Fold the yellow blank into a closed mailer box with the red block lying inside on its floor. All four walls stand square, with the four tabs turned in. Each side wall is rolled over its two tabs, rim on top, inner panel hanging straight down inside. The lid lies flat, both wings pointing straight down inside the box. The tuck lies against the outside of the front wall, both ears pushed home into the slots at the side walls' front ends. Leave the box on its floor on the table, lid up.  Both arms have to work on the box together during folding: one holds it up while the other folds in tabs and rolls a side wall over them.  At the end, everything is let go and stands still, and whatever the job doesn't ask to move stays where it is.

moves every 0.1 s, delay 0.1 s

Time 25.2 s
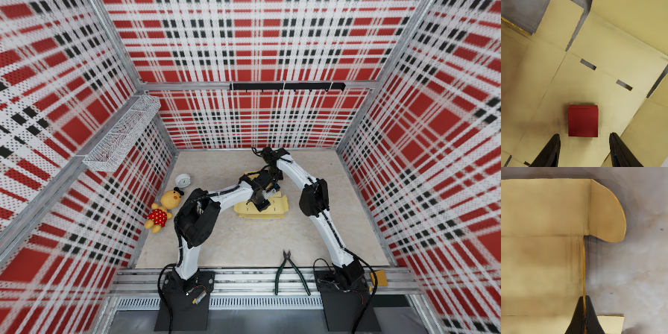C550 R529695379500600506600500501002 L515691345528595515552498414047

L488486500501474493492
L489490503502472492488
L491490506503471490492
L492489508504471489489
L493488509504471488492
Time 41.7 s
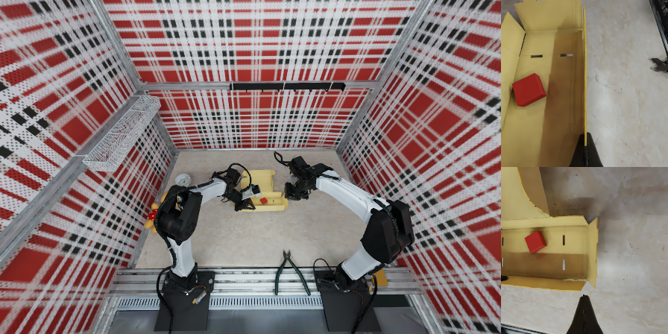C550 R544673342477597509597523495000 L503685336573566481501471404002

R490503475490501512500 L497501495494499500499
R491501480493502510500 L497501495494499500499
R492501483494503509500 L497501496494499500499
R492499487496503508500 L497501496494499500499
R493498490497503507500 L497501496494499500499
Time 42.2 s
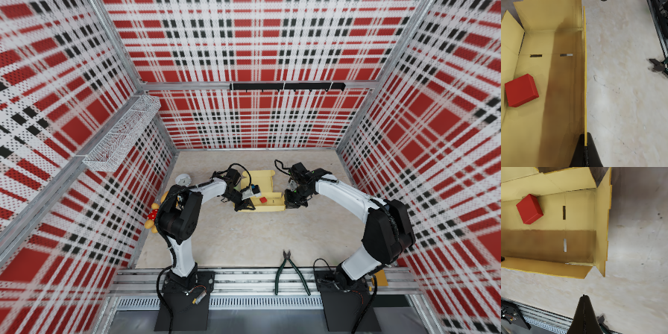C550 R541678334468595496594532491000 L503685336573566480501470405002

R493498490497503506500 L497501496494499500499
R493498490497502506500 L497501496494499500499
R494499490497502506500 L497501496495500500499
R495498491498502505500 L498501497497500500499
R497496493498502504500
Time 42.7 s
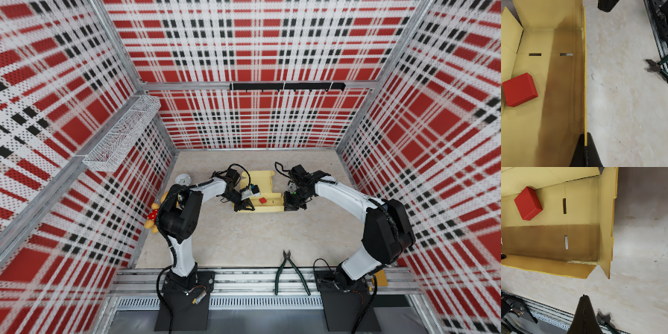C550 R539680332463593493593536488000 L502685335573565477501466406002

R497495495499502503500
R498494496500502503500
R498494496
R499494496
R499495495
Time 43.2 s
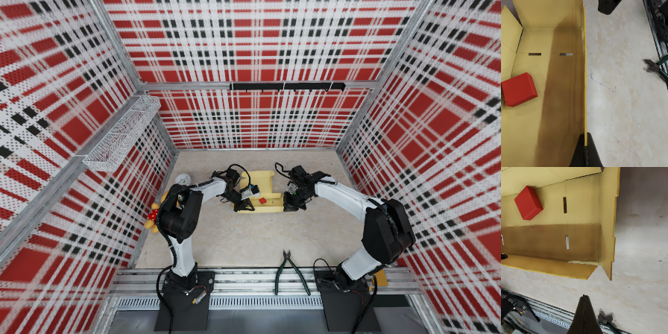C550 R539680331462592492592537487000 L502685335573565477501465406002

R499495495
R499495495
R500494495
R500494495
R500495496
R500496496
R500497496
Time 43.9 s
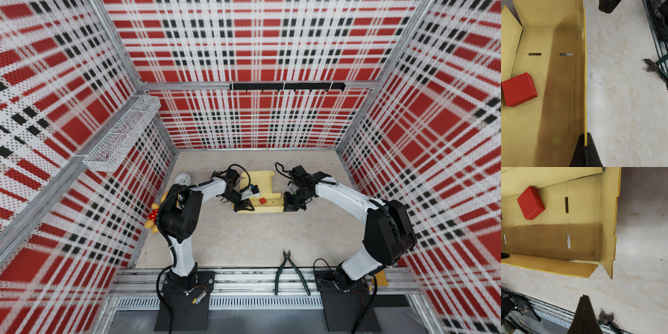C550 R539679331461592493592538487000 L502685335573564477501465406002

R500497496
R499497496
R499496496
R500496496
R500496497
R500496497
R500496496
R500496496
R500496496
R500496497
R500496497
R500497497
R499498497
R500498497
R500498498
R500498498
R494507496498499500500
R488516495497497500500
R486521509497498500500
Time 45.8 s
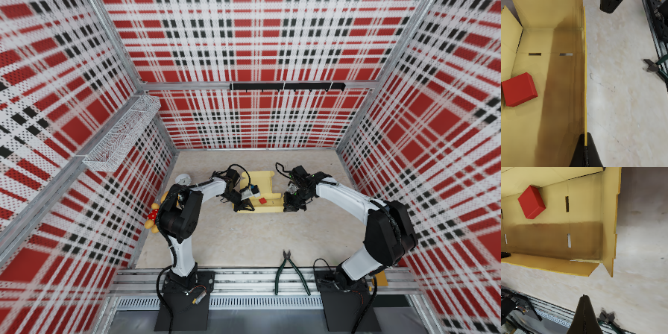C550 R538679331461592493591538487000 L502685335573564477501465406002

R487525522496498500500
R480522532
R471514536
R476505526502500502500
R485502513
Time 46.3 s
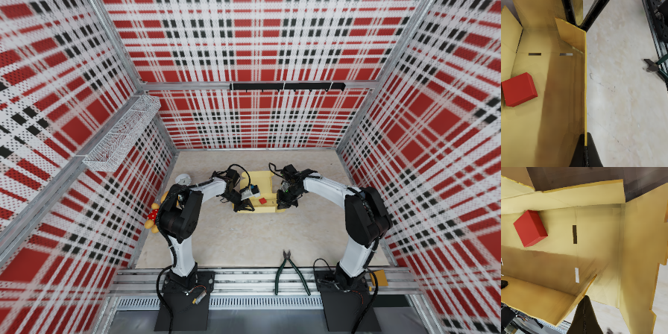C550 R532687339462592489592537487000 L502685335573564477501465406002

R492501503
R506489513
R517478525
R523482534
R529495536
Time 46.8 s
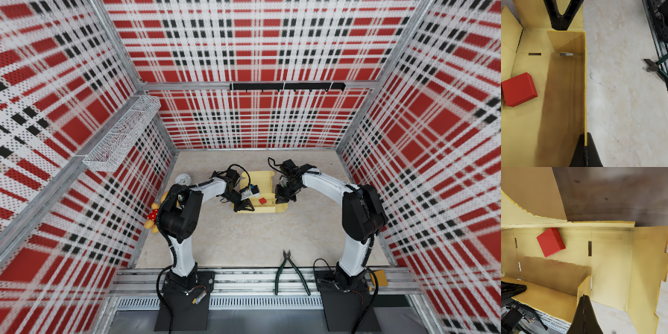C550 R532683346459591493591539487000 L502685335573564477501465406002

R529510529496497498500
R518513514495496498500
R511516516496495499500
R507518522497496500500
R507522532498497500500
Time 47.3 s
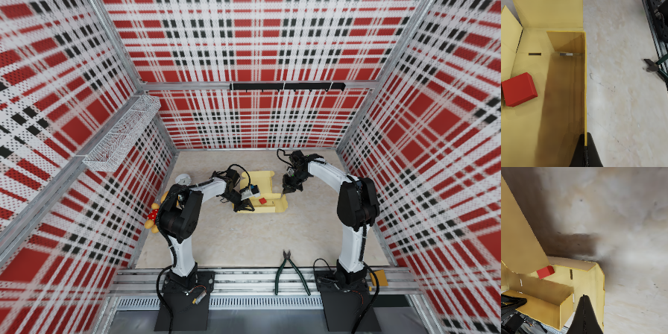C550 R541684358460591492591538486000 L502685335573564477501465406002

R500531528497498500500
R493535522497498500500
R489529512497498500500
R482523502
R475518494
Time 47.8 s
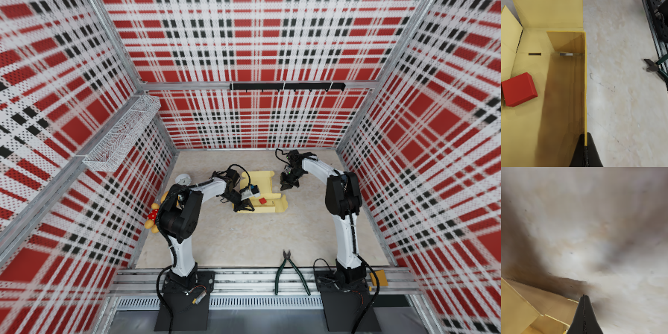C550 R541694368461591490592538485000 L502685335573564477501465406002

R478512494
R486511493
R492502484503503500500
R494496472508505500500
R494490470509505500500
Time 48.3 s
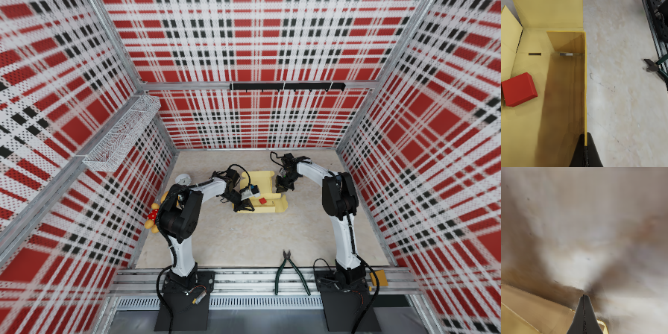C550 R536698364461591490592538487000 L502685335573564477501465406002

R500500500500500500500
R500500500500500500500
R498501514
R501507502
R502508498497499499500
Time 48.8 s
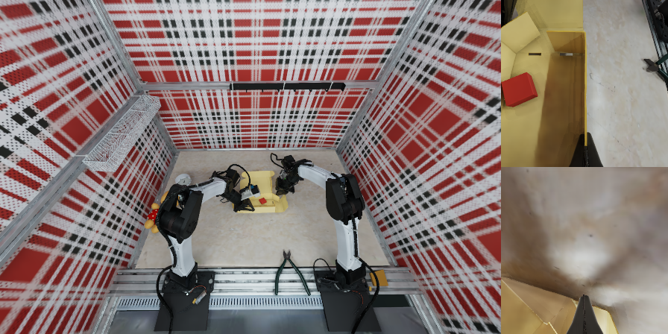C550 R535696362460591493591539486000 L502685335573564477501465406002

R502508498497499499500
R498503489501501499530
R493498480505502499530
R486493471510505499520
R477485469514507499500
R477488481513506500500
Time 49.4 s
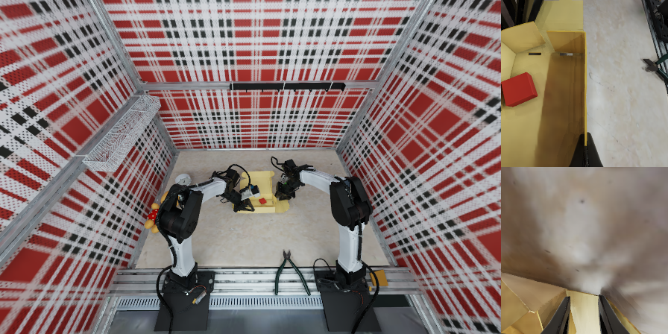C550 R534696355461592498591539486029 L502685334573564476501464407002

R485493496509505500500
R495499506505505500500 L501499502
R514484506502505503500 L501499502
R527466507501506508500
R536464501501506510500
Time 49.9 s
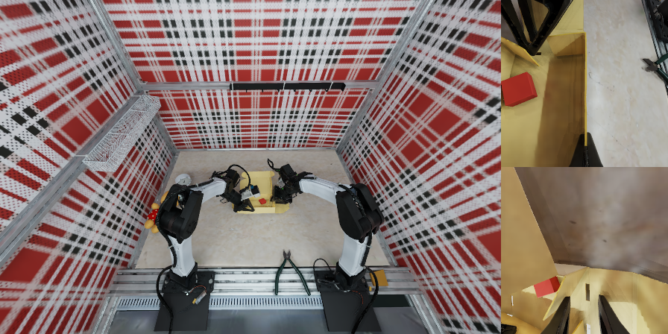C550 R531691351458590506589543484029 L502686334573564476501464407002

R538469494501505511500
R533483483500502510500
R530490480499500510500
R525502477499499508500
R522511476501498507500
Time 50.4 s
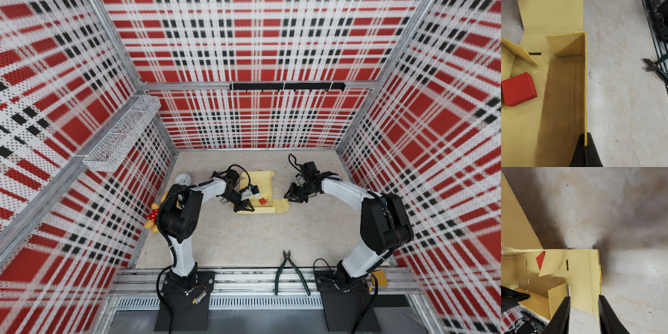C550 R546684348449585511582552476029 L502686334573564476501464407002

R519519473502498506500
R511514482503497505500
R499514490505497504500
R488517495506497503500
R481518495505498503500
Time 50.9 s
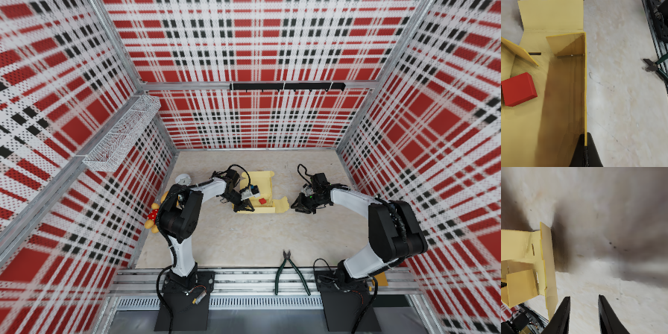C550 R553692338445583509579555473029 L502686334573564476501464407002

R475514496504498502500
R465506502504500502500
R459503504503501501500
R468497508502501498500
R481492512501501496500
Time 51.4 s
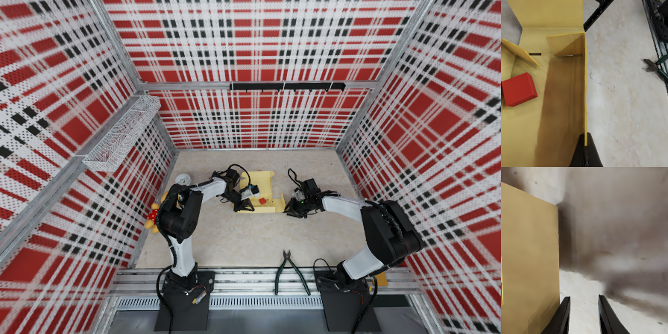C550 R542695335443582509579557479029 L502685335573565477501465407002

R488485518502500491500
R489482518502497486500
R488487511500495482500
R490493505499494480500
R494499500498496482500
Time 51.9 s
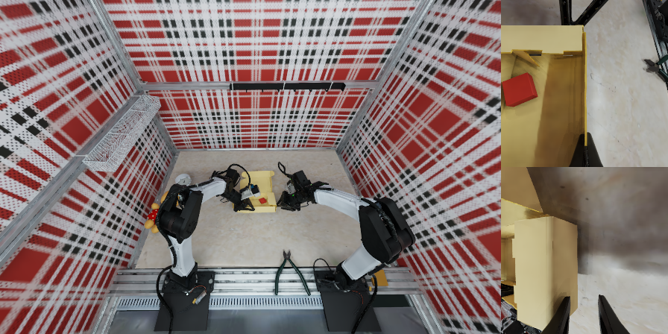C550 R534688341452587510585549484029 L502685335573565477501465406002

R496502499498497485500
R506492505498497487500
R512480512498497489500
R511482511499497492500
R510493505499498494500
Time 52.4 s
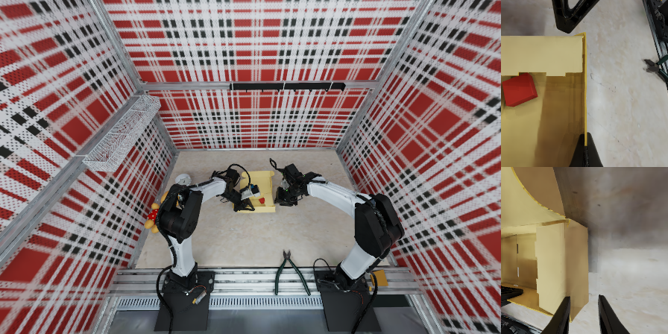C550 R532682343463592508592538488029 L502685335573565477501465406002

R511506498497499494500
R508508497497499495500
R506507500499499496500
R505507502500499496500
R505506503500500496500
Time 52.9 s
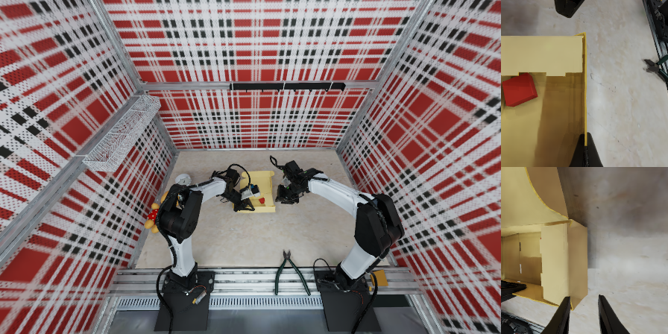C550 R534680343465593507593536489029 L502685335573565477501465406002

R505507503500500496500
R505506503499500497500
R504506503499500497500
R504506502500500497500
R504506503500500497500
R504506503500500497500
R504506502500500497500
R504506502499500497500
R504506502499500497500
R504506502499500497500
R504506503500500497500
R504506503
R503505503
R503504503
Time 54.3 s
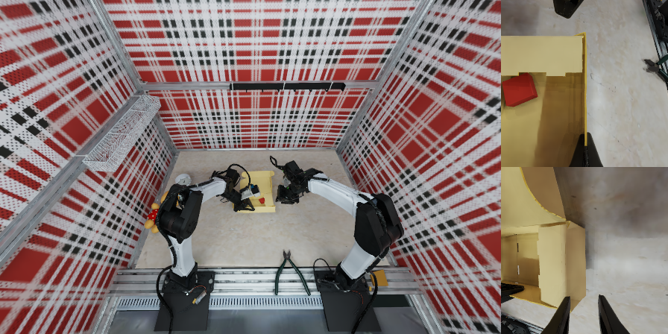C550 R534680343466594507593535489029 L502685335573565477501465406002

R503504502
R503504502
R503504502
R503504502
R499503507500497491506
R495502512501494485506
R490499516502492480508
R489497513503490478505
R492497509502490476507
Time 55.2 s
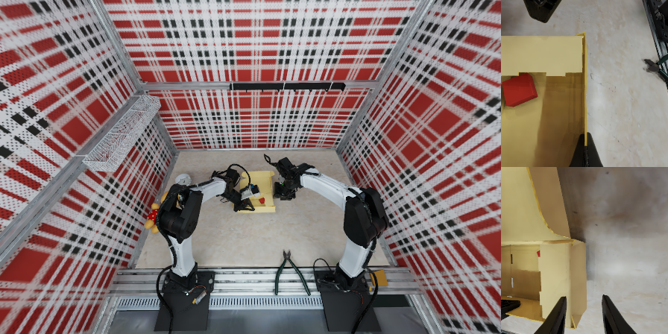C550 R531681349477597507597523494038 L502685335573565477501465406002

R496498508501491474505
R501512499500494480500
R505522490499496486500
R509524485498499491500
R506523489499500495500
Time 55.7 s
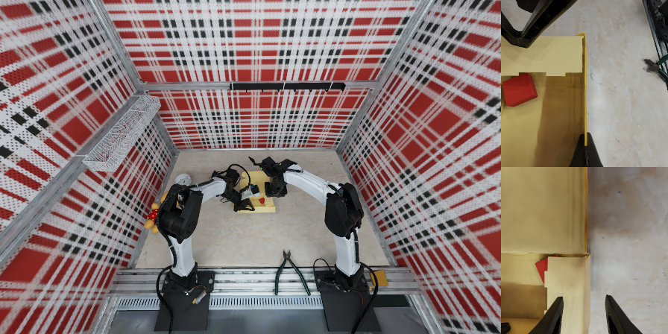C550 R528684351498600507600502503043 L502685335573565477501465406002

R501519494
R500515495
R502509497502500499496
R503505498
R503503498502500499489
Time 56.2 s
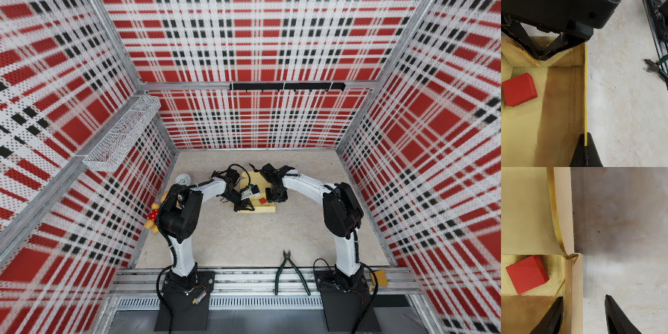C550 R530691348500600506600499504041 L502685335573565477501465406002

R503501498502500499491
R501500498502500499486
R500502497502500499490
R500504495502500499495
R499505494
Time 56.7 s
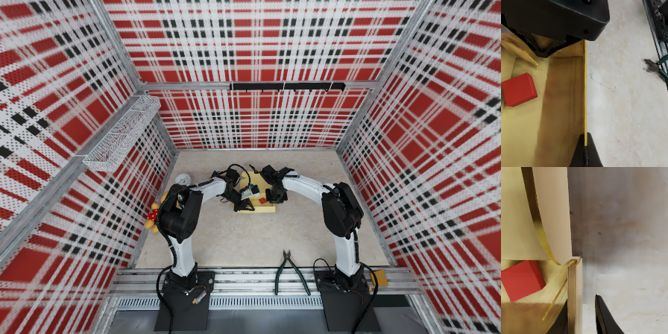C550 R530693348500600506600499504023 L502685335573565477501465406002

R498503495
R498500497
R498499496
R499499496
R499499496
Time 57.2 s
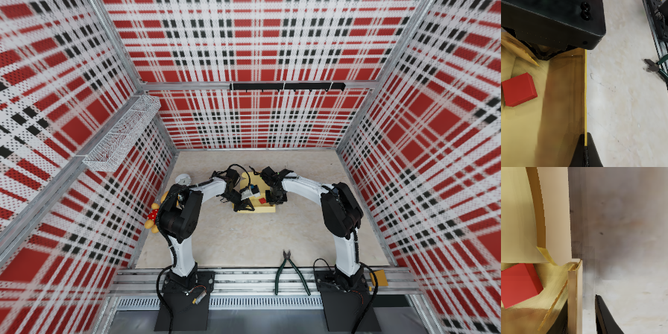C550 R530695348501600507600499504023 L502685335573565477501465406002

R499499495
R499499495
R499499495
R499499495
R499499495
R500498495
R500498496
R500498496
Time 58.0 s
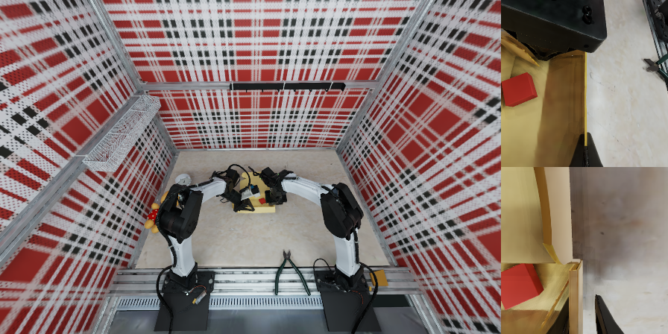C550 R530695348501600509600498504023 L502686335573565477501465406002

R500498497
R500498497
R500498497
R500498497
R501498497
R501498497
R501498497
R501498497
R501498497
R501498497
R500498498
R500499498
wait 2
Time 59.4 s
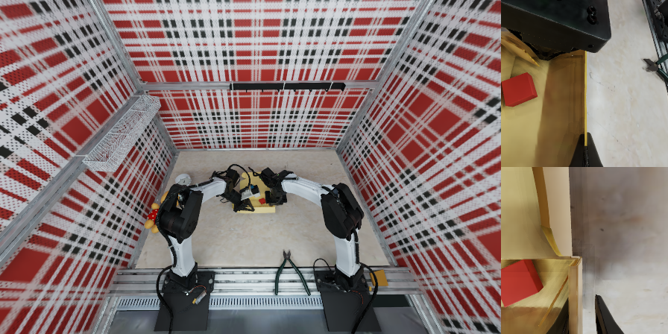C550 R530695347502600508600498504023 L502686334573565476501464407002

R500499499499500500485
R500499499500500500485
R500499500500500500493
hold
hold
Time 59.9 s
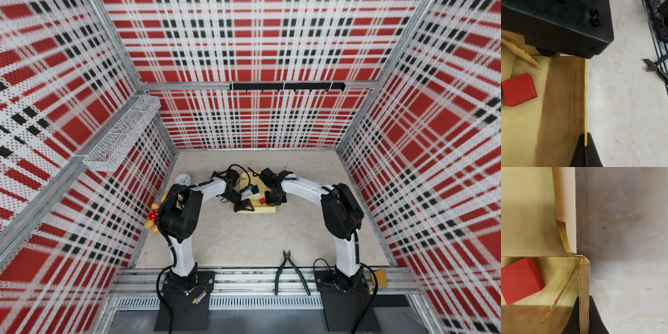C550 R529694347501600508600498505007 L502685334573564476501464407002

hold
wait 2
R501499501500500500512
R501498501500500500512
R500487505500501501509
R499477509500501503500
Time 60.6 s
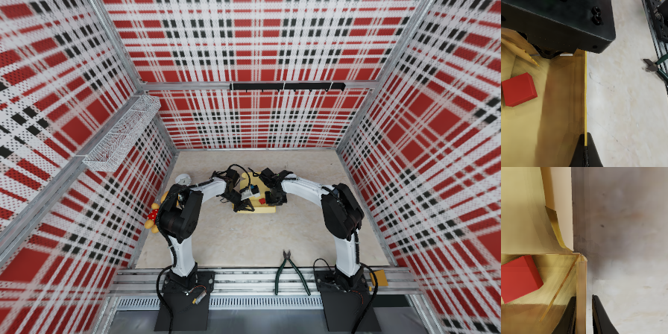C550 R530694346502600507600497505018 L502685334573564476501464407002

R498471517500503507506
R494469524502504511505
R496480526502504511524
R495490523502503510522
R493498517501501508528
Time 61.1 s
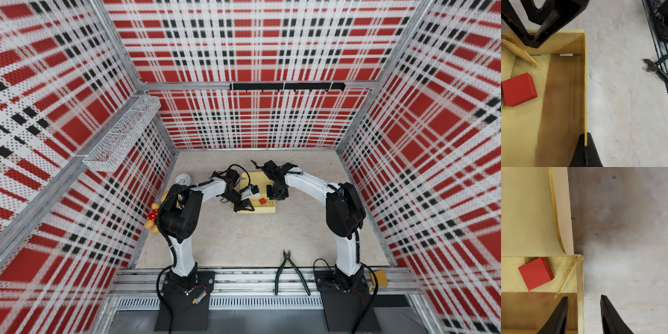C550 R530687350496600506600504500039 L502685335573564476501465407002

R492502513502500506518
R492511509502498503510
R493521505503497500500
R495522503503496497478
R498520503502496494478
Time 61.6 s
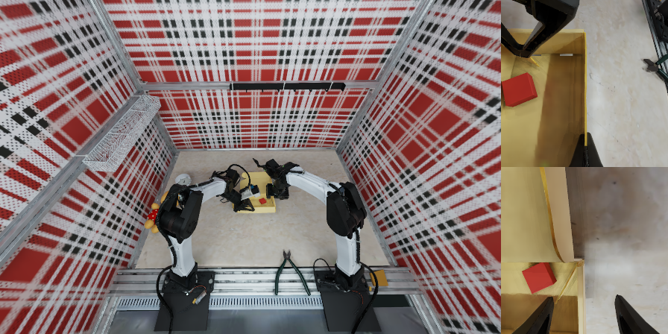C550 R530688351494600506600506499057 L502685335573564477501465406002

R496516506503495494468
R499517506503496493479
R500517506503497494477
R500516506502497496487
R500515506502498497494
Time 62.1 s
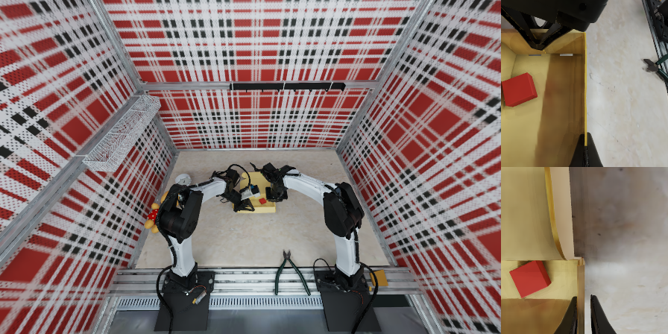C550 R529691349499600506600501502011 L502685335573564477501465406002

R500514506501498497500
R500514506501498497515
R500514506501498497516
R500513506501498498509
R499513506
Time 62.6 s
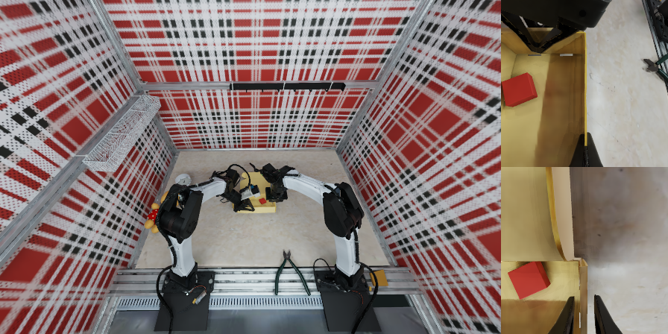C550 R530691349499600507600500502022 L502685335573564477501465406002

R499514505
R499513506
R499510507
R498507509
R498500512
R498492515
R497486519
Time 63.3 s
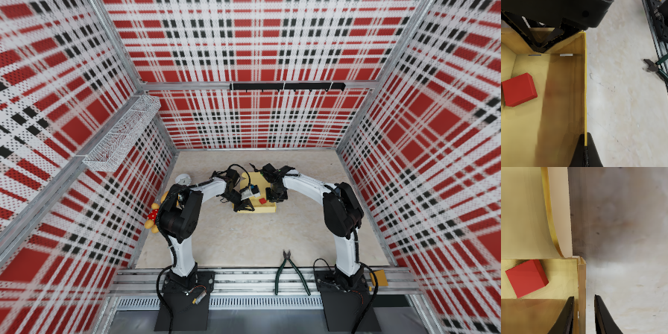C550 R530690349500600506600500503022 L502685335573564477501465406002

R499484519
R500486517
R503488516499499497500
R504496513499500497500
R504503509499499497500
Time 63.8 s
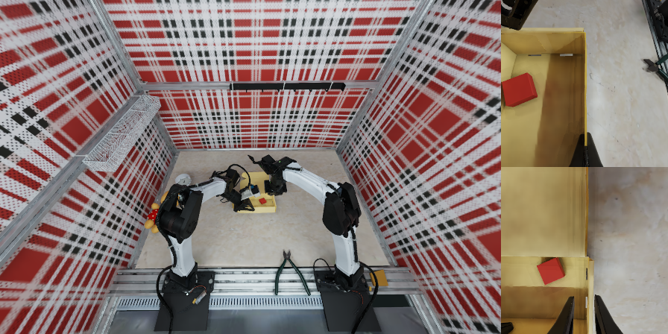C550 R527680354498600508600501504022 L502685335573564477501465406002

R504509507499499497500
R503510508
R501509510
R501509511
R501509511
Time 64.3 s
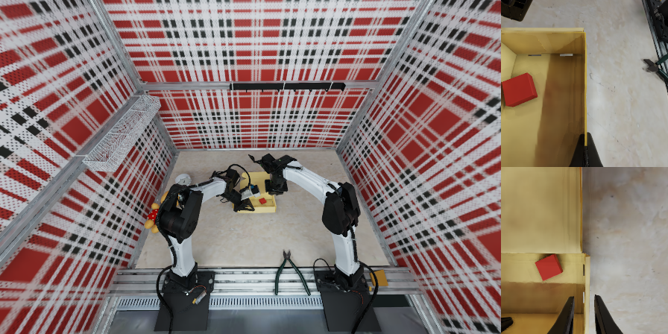C550 R528679353500600506600500504022 L502685335573564477501465406002

R500509511
R500509512
R500509512
R500509512
R500509512
R500509512
R500507510
R500505510
R499504510
R499504510
R499504510
R500504510
R500504510
